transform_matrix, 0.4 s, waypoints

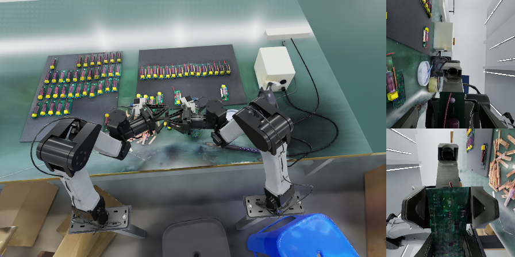R 309 51 141, 11 99 -1, -2 -1 -100, 30. L 347 58 139, 46 -89 -6, 5 -4 100, 71. Camera -134 -18 870, 48 -3 -87, -8 -100 -1
right matrix: 0.994 -0.020 0.107 0.309 -0.107 -0.012 0.994 0.051 -0.019 -1.000 -0.015 0.141; gripper: 0.030
left matrix: 0.886 0.046 0.460 0.347 0.462 -0.043 -0.886 0.058 -0.021 0.998 -0.060 0.139; gripper: 0.071

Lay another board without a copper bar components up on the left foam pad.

right gripper: 0.018
left matrix: 0.882 0.012 0.471 0.357 0.471 -0.073 -0.879 0.047 0.024 0.997 -0.070 0.143
